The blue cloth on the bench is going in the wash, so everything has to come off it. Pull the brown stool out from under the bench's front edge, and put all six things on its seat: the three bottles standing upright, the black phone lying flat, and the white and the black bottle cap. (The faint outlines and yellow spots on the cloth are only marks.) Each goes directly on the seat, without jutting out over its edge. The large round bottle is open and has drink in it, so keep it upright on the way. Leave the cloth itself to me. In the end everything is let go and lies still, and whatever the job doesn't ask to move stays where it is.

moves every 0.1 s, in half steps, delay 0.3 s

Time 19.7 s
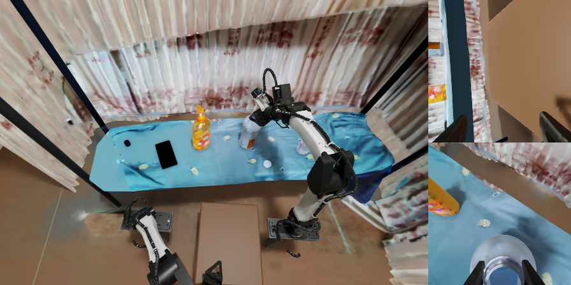C556 R546679406454574549574502567036 L509742264536547581501586450071

R480398453506474508490 L496476532466462468512
R467390446515466511490 L494478534466464468500
R459392434519458513490 L490478543466464468500
R461402436519460513490 L492478536468468470500
R460404422521458515490 L494476542468464468500
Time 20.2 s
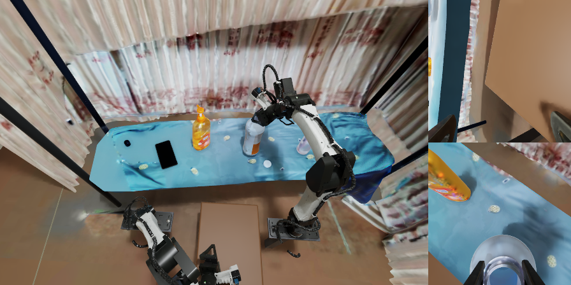C556 R547674399454580539571506570036 L505740275523553581522579442093

R459398412525454517490 L491476551468464468500
R466398420525460517490 L490480545472470471500
R465408410523460517490 L490476549472470471500
R465426402517460517490 L491476551472470469500
R467438406515462515490 L489478551475472473500
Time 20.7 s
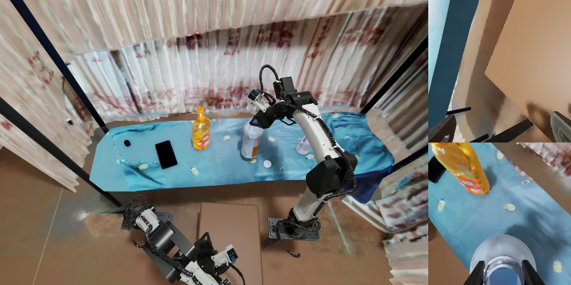C556 R543670391447579531557506582036 L500737286513560579541569440093

R469444401511460515490 L489476557475470473500
R469444401511460515490 L487478559475472473500
R471444401513460515490 L483478561475474473500
R471444397511462517490 L483476563477476475500
R473442395511462517490 L485476563477478477500
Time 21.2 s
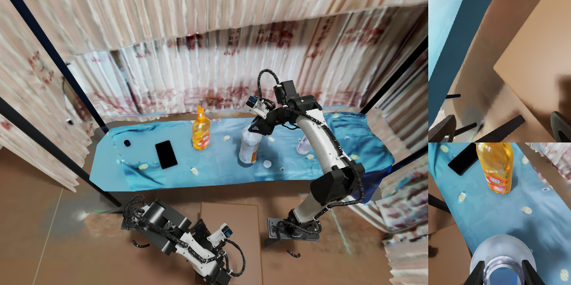C556 R539667379441578522540505591036 L495733300504568573559557443093

R473444395509462518490 L483478567479478479500
R478446415509468518490 L492484546483484481500
R478450415507470518490 L490484547485486481500
R477452411507468518490 L489484553483486479500
R475452401507466518490 L478480569483480479500
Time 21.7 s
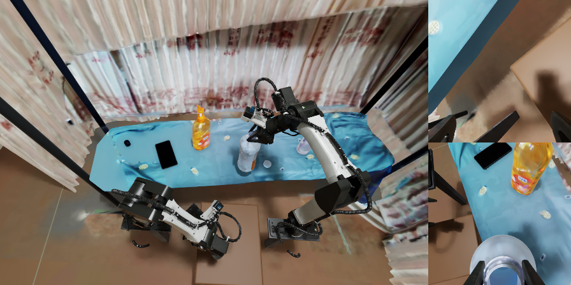C556 R536666367438577514526504597036 L488729314497575566572548449093

R477450409507470518490 L489480553485484479500
R479452407507468518490 L491484551485486479500
R479456405507466520490 L487486555485484477500
R477460399507464520490 L478484569485478475500
R482458415505470520490 L494484546489486477500
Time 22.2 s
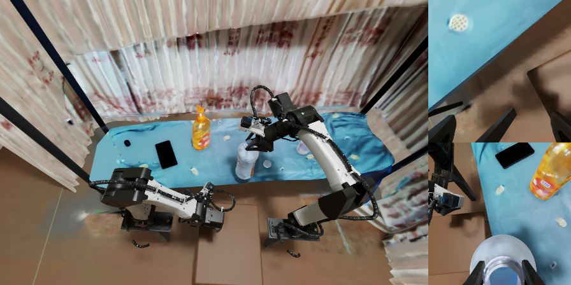C556 R533666357436577506513503599036 L482726326492580559581540457093

R484464415507468520490 L496486546489488477500
R486474415507466522490 L493488552487486475500
R483484409509464522490 L483484565487478473500
R483490411509462524490 L482482571488478469500
R484494417511460525490 L486482569488480469500
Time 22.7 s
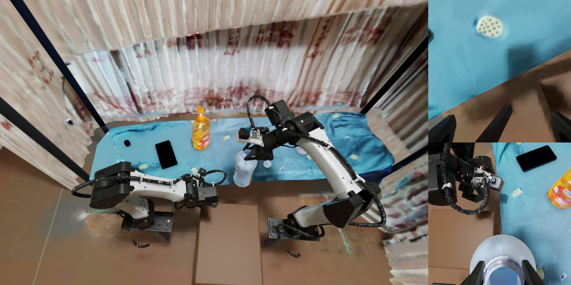C556 R530667347436577498499502600036 L475724337488586550589532467093

R482494429511462525490 L489482567490482468500
R487504433509464524490 L492478571492482468500
R489512432507466524490 L496472576494480466500
R491510436505470524490 L502466580498482466500
R491514438505470524490 L498470582498480468500
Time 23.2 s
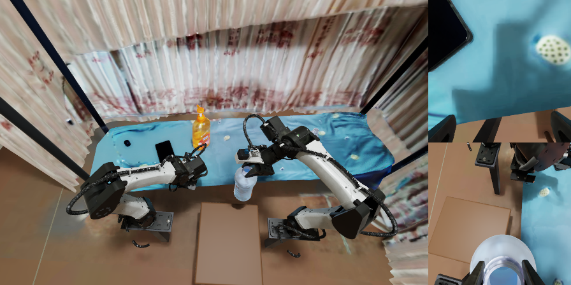C556 R530677333438577484479503598036 L462724350484593533597522487093

R489518442505470526490 L490474583496480470500
R487512449505472526490 L490476579497480472500
R485518451503474526490 L486474581499478472500
R484522455503476526490 L482474579497478472500
R482516461505478526490 L482474569497480476500
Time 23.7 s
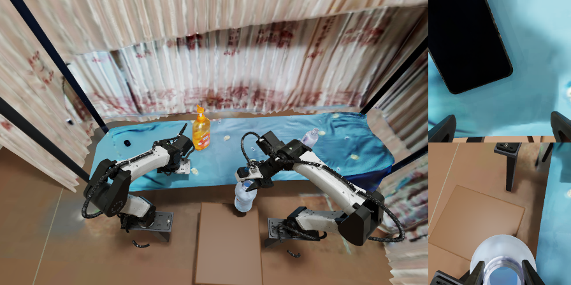C556 R532689325441577477467504594036 L455722361489597523599511505093

R482512467503482526490 L479476563495480476500
R481504475503484526490 L483478553495482478500
R479500479503486526490 L483480551495482478500
R479486481501486526490 L492480538499488482500
R481480481499488524490 L496480534503492486500
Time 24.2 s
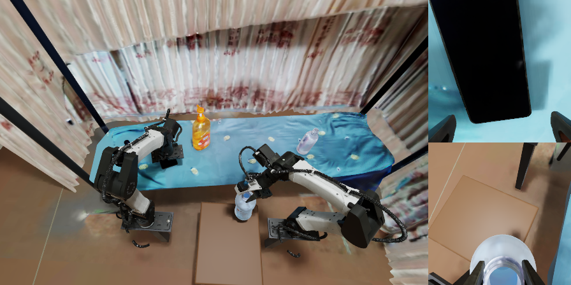C556 R533703319444577471459504591036 L448721374495599513597502523093

R483476481497490522490 L498480532505494488500
R485476477495490520490 L496482536507494490500
R487476477493492518490 L496482536507494490500
R487476475493492518490 L498482534510494491500
R487476475493492518490 L498480534510494491500
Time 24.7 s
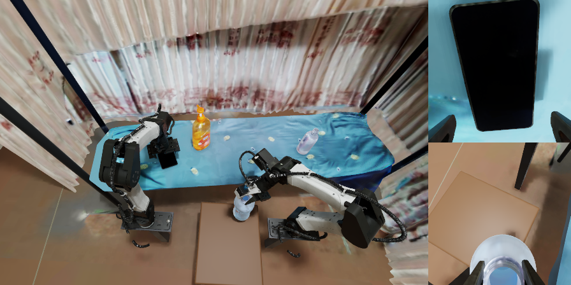C556 R533708319443577472457501590036 L444720378499600507595498532093

R487476475493492518490 L496480534510494491500
R487472477493492518490 L498482534510494491500
R485468479493492518490 L500482530510496493500
R485466479493492518490 L503484524512498493500
R485464479493492518490 L505482522512498493500
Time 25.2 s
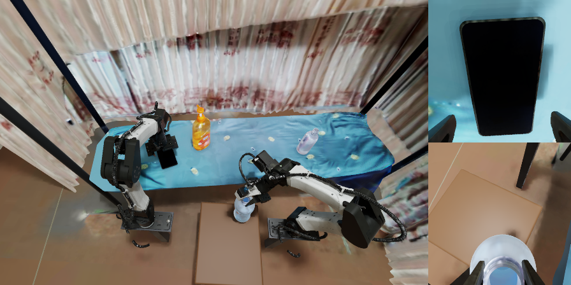C556 R533710318443577471457502590036 L442720381500600506593498536093

R485464479493492518490 L505482522512498493500
R485466479493492518490 L505482522512498493500
R485466481493492516490 L505482522512498493500
R487470483495494514490 L505484522512498493500
R491476486495496510490 L505484520512500495500
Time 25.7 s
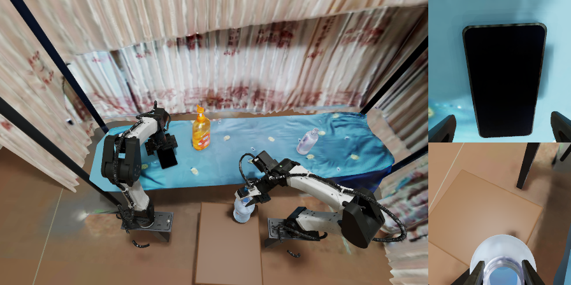C556 R533710317442576470456502590036 L442720382501600505593497537093

R494480494496498508490 L503486518510500497500
R496488498 L503488516510500497500
R498492500 L501488512508500500500
R498494504 L500492508
R498496504 L500494504
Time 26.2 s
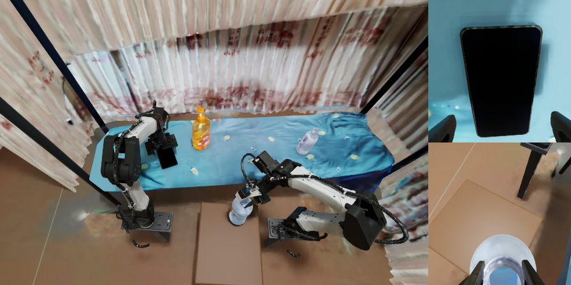C556 R531707315438572467453500588036 L442719383503600506593495537093

R500498504
hold
hold
hold
hold
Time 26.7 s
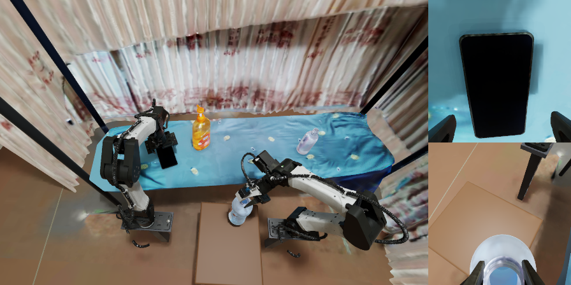C556 R531706315438571467453500588036 L442718384504599510593493537093

hold
R496508504504500502490 L500512498496502500500
R494514508 L500524496490502503500
R494522508 L500534492486502503500
R496530508 L497544490482502503500
R496536506 L499552488480502503500
R500542502 L499550488480502503500
R502542498 L499542488484502503500
R504538498 L499538490486502501500
R504536498 L499536488486502501500
R504536498 L499540486484502501500
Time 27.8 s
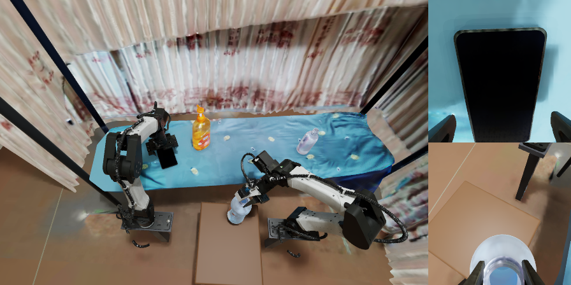C556 R530708316437571468453499588036 L442723383503600503593496537093

R504536498 L497538486484502503500
R506534496498500496490 L497534486486502503500
R506534494496500496490 L497526488488502503500
R506532494 L499524488490502501500
R506530494 L499524488490502501500
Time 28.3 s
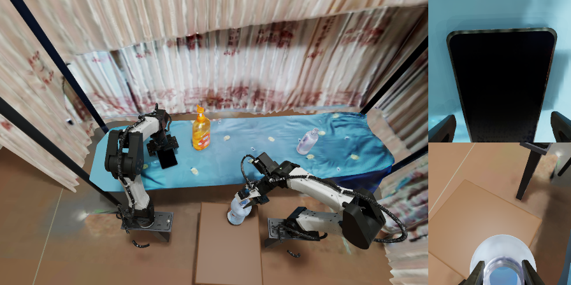C556 R530710316437571468453499588036 L442726383503600501593497538093

R506528496 L499524488488502501500
R504526496 L497520488490502503500
R504526496 L498512492494502500500
R504526496 L500502494
R504522496 L500500494
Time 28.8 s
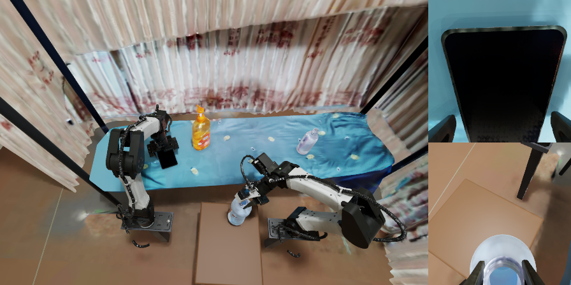C556 R531710316438571467453499588036 L442728383502600497593499537093

R502512498 L500500496
R500504500 L498500496
L500500496
L500500496
L500500496
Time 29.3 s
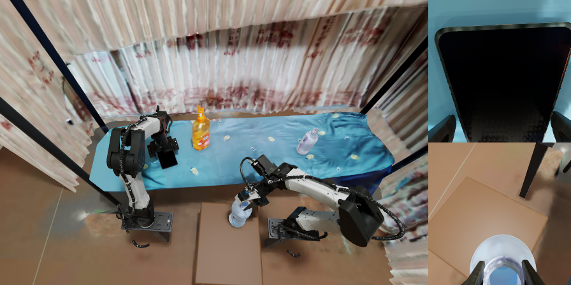C556 R531714315438571466453501588036 L442729382502600497593499536093

L500500496
L500500496
L498500496
R502500500500500498535 L500500496498500500460
R502500500500500498535 L500500496498500500460
R502500500500500498529 L500500496498500500460
R504504504 L498500496498500502460
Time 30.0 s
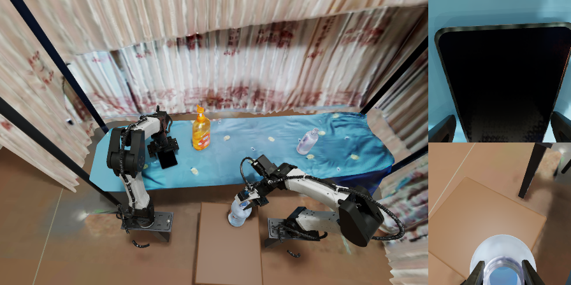C556 R531714315438571467453500588038 L442729382502600497593499536087

R504506504504502494500 L498500496498500502460
R504506504504502494500
R506506506504502494500
R530490504497504488500 L501480478492502500490
R556472501491504484500 L504460462486506501490
R569458508489516481500 L517440445486514501490
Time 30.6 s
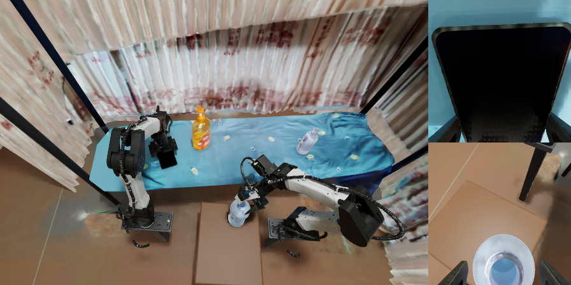C556 R531713314437570465453501588069 L442729382502600497593499536081

R571454508487524477500 L531424440494522500490
R560466499487522477500 L536424454502524498490
R552480497485524477500 L548432453510530497490
R544488500487526477500 L551446445508532498490
R538490504489530479500 L555458439508534498490
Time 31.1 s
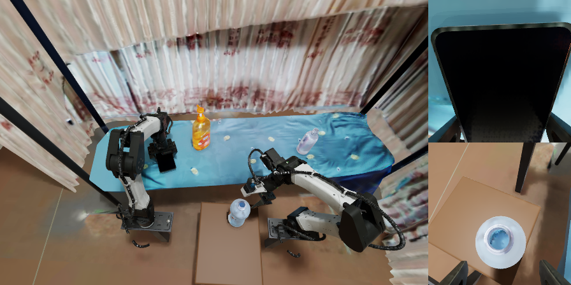C556 R539706320438573472464505593069 L444722374501599489595503530081

R534488508489534481500 L557466431506534498490
R533490510489536481500 L556474429506534498490
R530492508487536481500 L553478431506532496490
R528494507487536479500 L552482429506532496490
R528494507489536479500 L552484429506530496490
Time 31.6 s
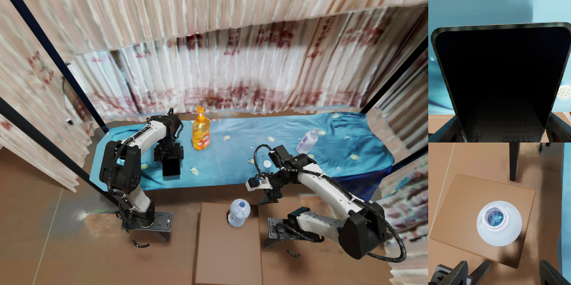C556 R544705322441578479478510597069 L454715364500600492599501512081

R526496507489538481500 L555486431504528496490
R526496507489538481500 L556488429504528496490
R526498505489538481500 L554490429504526494490
R526500505489538481500 L552492427504526494490
R526498505489538481500 L552494427504526492490
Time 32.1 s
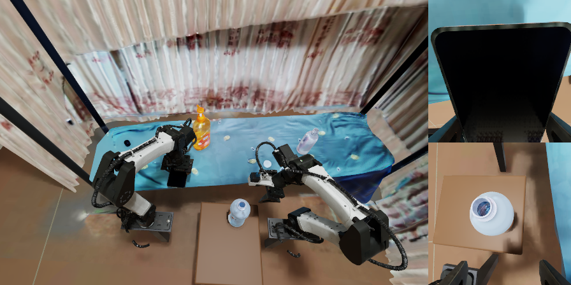C556 R548704324444582487498514599069 L465713350498600493599501487081

R526500507489538481500 L554496425504526492490
R526500507489538481500 L554500425504526492490
R526500507491536480500 L554502425503526490490
R526498509491536482500 L552506425503524488490
R527498511493536482500 L556508427503526486490
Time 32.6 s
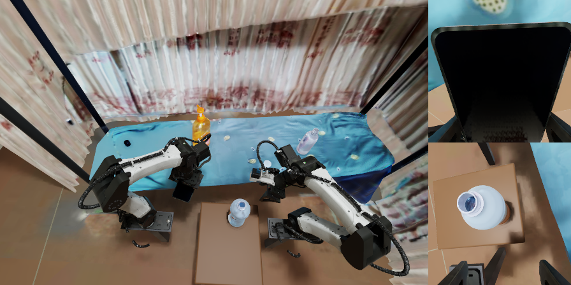C556 R551704326450586494518518597069 L474714336496600494593501464081

R527498513493536482500 L556512427503526484490
R527500513493536482500 L558516427503526482490
R525498515493534482500 L556522423501526484490
R521498511495528484500 L545518446499516484490
R523500515495528484500 L547522448499516486490
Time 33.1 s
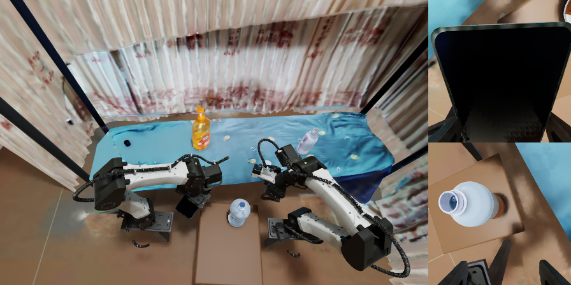C556 R554705328457590499537519591069 L481716320494600495582502443081

R525504519495530484500 L549530441497520486490
R525504523493532482500 L553536431499528488490
R526506531495534482500 L556540423497532486490
R528506541495536482500 L560540425497532484490
R526506543497534484500 L559536431497530484490
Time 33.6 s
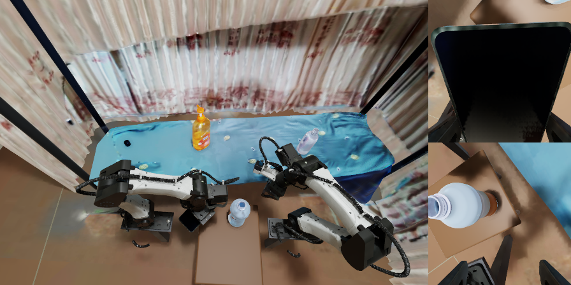C556 R556705330463593503551518584069 L487720308495600496570501429081

R527510555499534484500 L558538429495532484490
R527514565499534484500 L560538425495536484490
R526512569501532484500 L561532431493534484490
R528516581501534484500 L566532427493538482490
R531520589501536482500 L574532424491540480490
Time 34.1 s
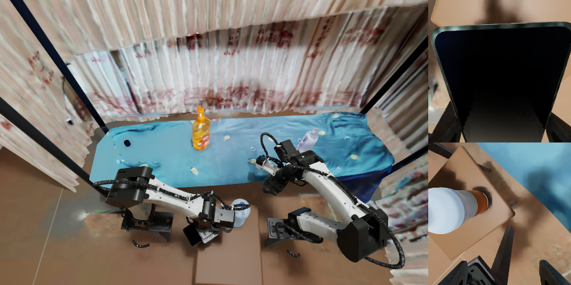C556 R560707335471596503566518573069 L492729295493600497552501415081

R528520583501532484500 L571526430491536480490
R526522579499534484500 L566532427491536482490
R526520577499534482500 L566536425491538484490
R526518573499534482500 L564536427491536484490
R528520571499534482500 L562544427491536484490
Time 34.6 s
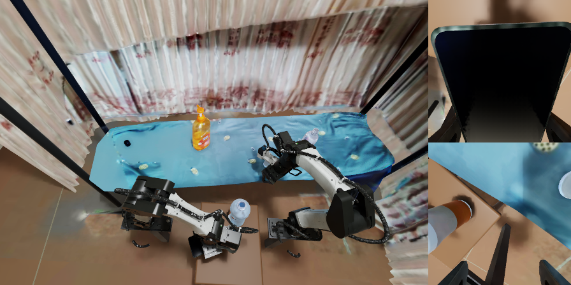C556 R564712347480598502579515559069 L497738284491600498532501405081

R527520567499534482500 L560548429491534482490
R527520567499534482500 L562554427491534484490
R523516549499528484500 L553536439491526484490
R524514545499526484500 L551534449489522483490
R524514543499526484500 L546532456489516483490
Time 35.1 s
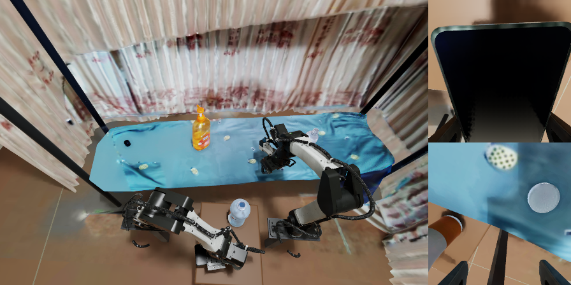C556 R566716358487599501589511545069 L503749274490600499512500401081

R524514543499526484500 L544538456491516484490
R524516537497524484500 L540536456491514486490
R522512529499520486500 L538524458491512486490
R519510527499518486500 L536516464491510486490
R519510523499516488500 L530514468491508486490
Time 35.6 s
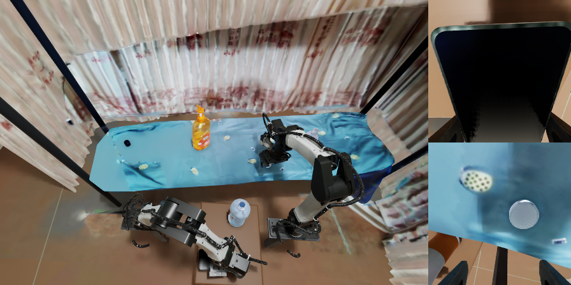C556 R567718366492600500594507534069 L506758270491600499501499400081

R517510525499514488500 L525514473491506488490
R517510521497514490500 L521516473493506490490
R517510521497512490500 L517518475494506492490
R517512521497512490500 L515520475494506494490
R519510515497510490500 L517514475494504492490
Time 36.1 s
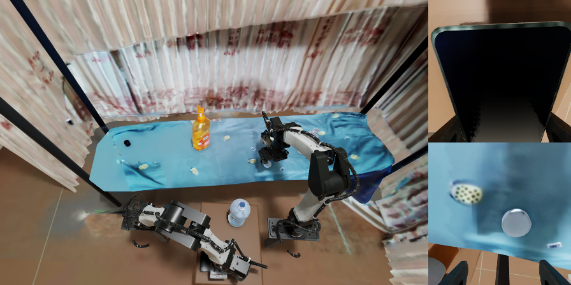C556 R568719369495600500596505528069 L507762268492600499499499400081

R519510511497510490500 L521508475493504490490
R518508509497508490500 L523502473493504490490
R518506507499508490500 L523500473493504490490
R518506507497508490500 L523500473493504490490
R518506505497508490500 L523500475493504490490
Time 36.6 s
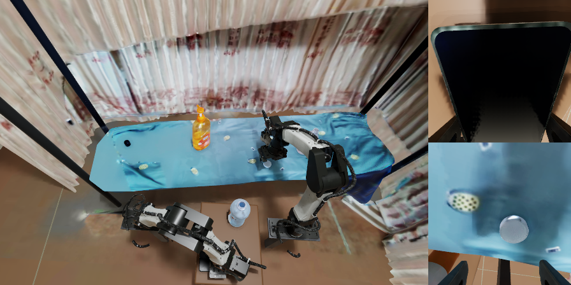C556 R568720372496600500597504525069 L506765269491600499498499400081

R514506503498506492500 L519500477493504490490
R510504499498504494500 L513500485494502494490
R506502498 L508500492
R504500496 L504500496
R502500496
